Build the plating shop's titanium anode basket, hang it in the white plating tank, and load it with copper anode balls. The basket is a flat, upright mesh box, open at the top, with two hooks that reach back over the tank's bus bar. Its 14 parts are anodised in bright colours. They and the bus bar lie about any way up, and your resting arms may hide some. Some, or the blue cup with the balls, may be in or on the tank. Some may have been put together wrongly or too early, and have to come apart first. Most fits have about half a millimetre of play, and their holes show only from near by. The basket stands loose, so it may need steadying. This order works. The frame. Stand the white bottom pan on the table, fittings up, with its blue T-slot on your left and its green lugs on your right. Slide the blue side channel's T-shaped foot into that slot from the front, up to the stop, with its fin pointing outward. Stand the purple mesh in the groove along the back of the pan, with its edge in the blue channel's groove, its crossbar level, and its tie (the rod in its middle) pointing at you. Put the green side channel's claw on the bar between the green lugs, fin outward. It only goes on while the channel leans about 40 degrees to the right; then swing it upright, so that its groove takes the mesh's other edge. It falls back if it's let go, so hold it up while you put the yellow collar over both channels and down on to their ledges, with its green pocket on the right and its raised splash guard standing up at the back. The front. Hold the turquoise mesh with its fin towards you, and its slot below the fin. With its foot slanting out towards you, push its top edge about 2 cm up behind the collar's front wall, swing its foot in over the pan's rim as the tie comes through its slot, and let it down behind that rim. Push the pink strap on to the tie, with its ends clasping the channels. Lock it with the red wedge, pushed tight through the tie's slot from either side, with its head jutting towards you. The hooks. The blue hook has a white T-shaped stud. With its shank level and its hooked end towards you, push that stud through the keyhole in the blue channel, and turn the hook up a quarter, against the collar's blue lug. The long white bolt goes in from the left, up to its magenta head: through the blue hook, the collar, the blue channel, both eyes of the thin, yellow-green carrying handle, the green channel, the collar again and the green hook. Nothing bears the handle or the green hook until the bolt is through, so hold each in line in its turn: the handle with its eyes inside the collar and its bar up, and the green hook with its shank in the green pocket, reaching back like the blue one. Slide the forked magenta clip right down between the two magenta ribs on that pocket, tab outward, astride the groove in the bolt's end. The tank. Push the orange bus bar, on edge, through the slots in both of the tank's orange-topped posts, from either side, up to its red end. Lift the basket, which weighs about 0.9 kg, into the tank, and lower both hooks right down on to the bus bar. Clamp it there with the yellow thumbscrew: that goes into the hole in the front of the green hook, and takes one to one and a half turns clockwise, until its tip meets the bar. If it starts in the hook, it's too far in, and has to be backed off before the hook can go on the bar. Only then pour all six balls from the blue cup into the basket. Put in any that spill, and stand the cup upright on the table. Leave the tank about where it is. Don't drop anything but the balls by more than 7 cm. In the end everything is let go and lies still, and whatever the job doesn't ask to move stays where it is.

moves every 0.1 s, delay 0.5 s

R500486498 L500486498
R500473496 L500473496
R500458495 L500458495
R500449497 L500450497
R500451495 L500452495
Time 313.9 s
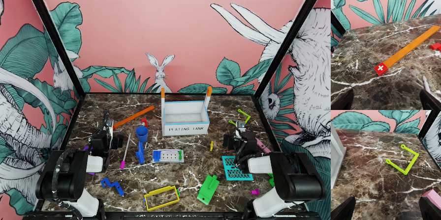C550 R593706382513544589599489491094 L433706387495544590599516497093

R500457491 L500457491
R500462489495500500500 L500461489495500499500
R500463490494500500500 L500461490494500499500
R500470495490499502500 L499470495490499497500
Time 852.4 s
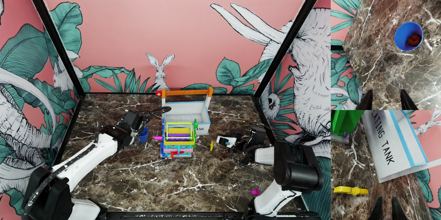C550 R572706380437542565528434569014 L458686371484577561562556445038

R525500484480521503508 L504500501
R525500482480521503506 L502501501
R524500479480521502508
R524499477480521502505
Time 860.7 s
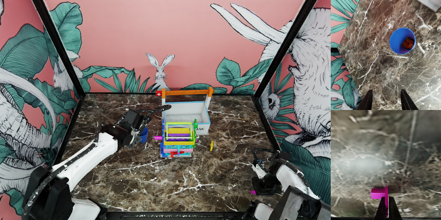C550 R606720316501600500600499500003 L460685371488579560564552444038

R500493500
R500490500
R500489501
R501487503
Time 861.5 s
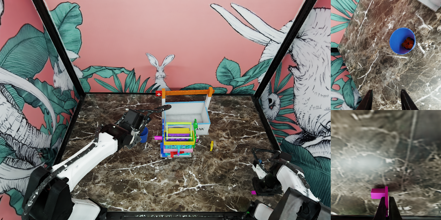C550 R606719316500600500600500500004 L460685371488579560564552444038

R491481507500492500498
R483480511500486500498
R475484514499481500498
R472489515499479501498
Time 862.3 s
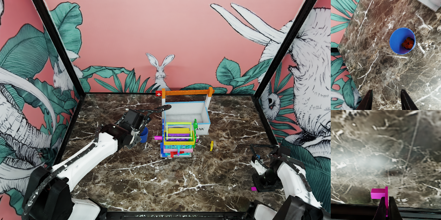C550 R603712319501600502599499511004 L460685371488579560564552444038

R472494521501479500498
R471495523502478500498
R471495524502478500498
R471495524503477500498
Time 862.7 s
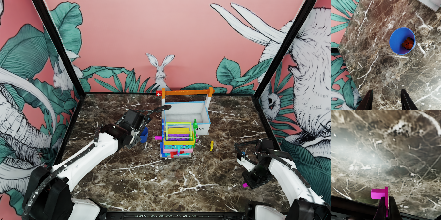C550 R593711323500600500592500538004 L460685371488579560564552444038

R470495524503476500498
R469495524503475501498
R469495524503475501498
R469495524502475501498
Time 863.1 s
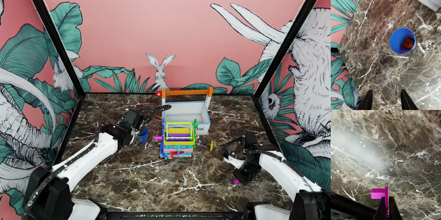C550 R584710328500600499580501560004 L460685371488579560564552444038

R468495523502474501498
R468496523502474501498
R477497517502481501498
R479499515502483500498
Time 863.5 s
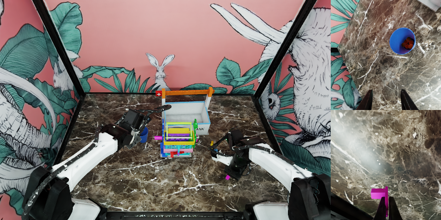C550 R575710334499600499562501578004 L460685371488579560564552444038

R480500513502484500498
R479500514501484500498
R483500513502487500498
R488502510502491500498
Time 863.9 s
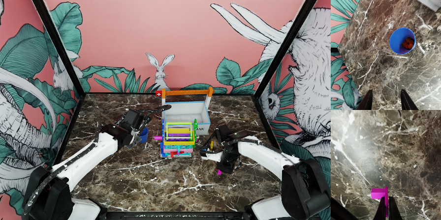C550 R566710340499600499540501592004 L460685371488579560564552444038

R491505507502494500498
R493507506501495500498
R493508506501496500498
R494510504500496500498
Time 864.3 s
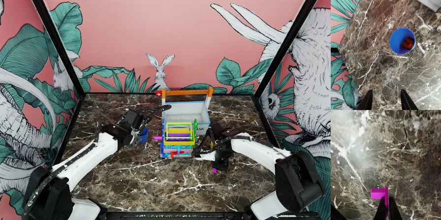C550 R560710343499600499526501597004 L460685371488579560564552444038

R494510503500496500498
R495509501500497499498
R496507500
R497505499
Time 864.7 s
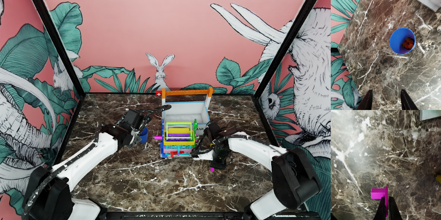C550 R558712345498600500520500598004 L460685371488579560564552444038

R498505499
R498504498
R499504498
R499504498
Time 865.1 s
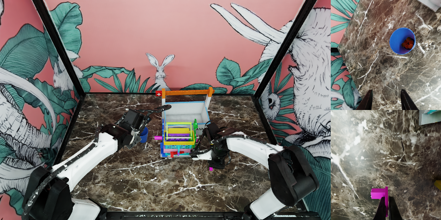C550 R557713346498600501518499598004 L460685371488579560564552444038

R500502499
hold
hold
hold
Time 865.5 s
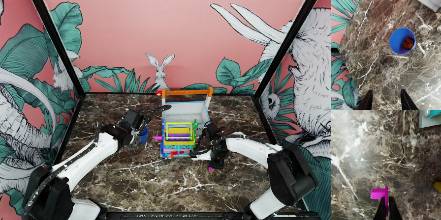C550 R557714346498600501517499599004 L460685371488579560564552444038

hold
R501503500500500501498
R501506500
R501508500499499502498
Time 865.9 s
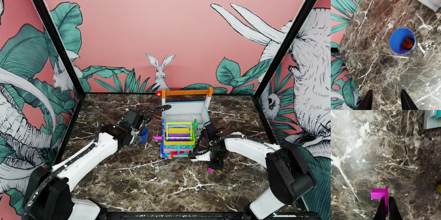C550 R556714346498600500516500599004 L460685371488579560564552444038

R500507501
R499507501
R499507501500499503498
R499508501500499503498
R499507501499499503498
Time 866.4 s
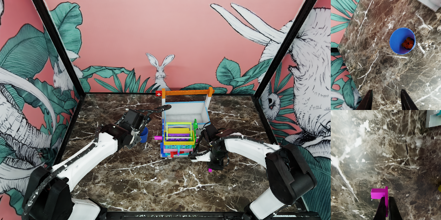C550 R557716345499600500516500599004 L460685371488579560564552444038

R499505502499499503498
R499504502500500503498
R499504501
R499505500
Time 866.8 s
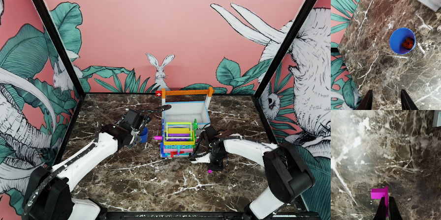C550 R557718345499600500515500599004 L460685371488579560564552444038

R499505501
R499505501
R500500500500500500498
hold
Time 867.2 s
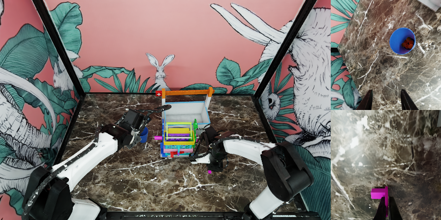C550 R557720345498600500514500599004 L460685371488579560564552444038

R500499500
hold
R501499501500501500524
R501499501500501500524
R501499500500500500517
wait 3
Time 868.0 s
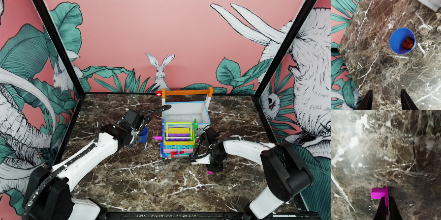C550 R557720345498600500514500599006 L460685371488579560564552444038

R501496500
R500493500
R500490500
R500487502
R499483504
R499481505503501501500
R500479505503502502500
R502478504503503501500
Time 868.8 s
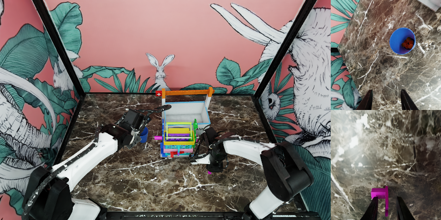C550 R557720345498600500514500599026 L460685371488579560564552444038

R505478504503505501500 L514504494500498497500
R508477504503508502500 L528507489501497494500
R510478503503510502500 L539511485501495492500
R508481503503508502500 L529510488501494493500
